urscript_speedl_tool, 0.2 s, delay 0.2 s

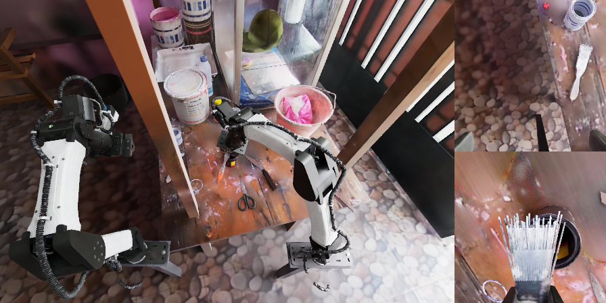R -2 714 478, -19 96 20, 94 23 -25, 24. L -359 580 406, -2 89 46, 100 2 0, 93. Camera 826, -1 83 56, 100 1 0

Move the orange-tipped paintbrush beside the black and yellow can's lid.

speedl(in_tool([-0.031, -0.086, 0.103, 0.12, -0.07, 0.43]), a=5) # right
rq_move(205) # right
speedl(in_tool([0.000, 0.000, 0.000, 0.00, 0.00, 0.00]), a=5) # left
rq_move(0) # left
